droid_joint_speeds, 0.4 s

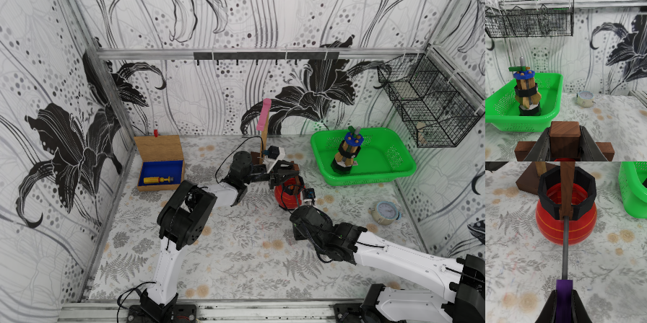R joints 52 69 43 -29 31 37, 253 -125 140, 72 6 -69, 9 -100 0, 16. L joints -33 124 76 53 52 -5, 395 -102 212, 9 -100 3, -100 -9 -1, 25. Camera -143 68 919, 63 0 -78, -1 -100 0

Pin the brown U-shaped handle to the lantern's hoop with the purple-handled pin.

[-0.18, 0.16, 0.09, 0.14, -0.11, -0.16, 1.00, 0.00, 0.00, 0.00, 0.00, 0.00, 0.00, 1.00]
